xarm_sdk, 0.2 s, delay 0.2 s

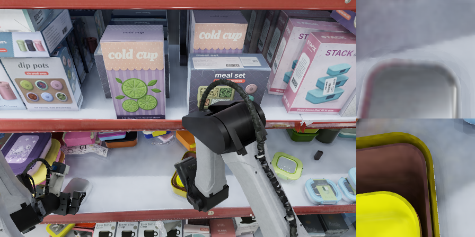R 367 -120 59, 72 -25 -65, -45 -88 -17, 12. L 318 326 58, 72 -17 -67, -22 -98 2, 93. Camera -84 -9 757, 73 -3 -68, -2 -100 1
right.set_servo_cartesian([367.2, -119.9, 58.7, -165.6, -47.7, -38.1])
right.set_gripper_position(110)
left.set_servo_cartesian([317.9, 325.9, 58.0, 178.6, -48.1, -11.6])
left.set_gripper_position(848)

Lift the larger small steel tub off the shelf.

right.set_servo_cartesian([345.3, -69.0, 121.1, -141.7, -23.8, -54.7])
right.set_gripper_position(270)
left.set_servo_cartesian([330.8, 330.7, 26.3, 179.7, -48.1, -10.7])
left.set_gripper_position(552)
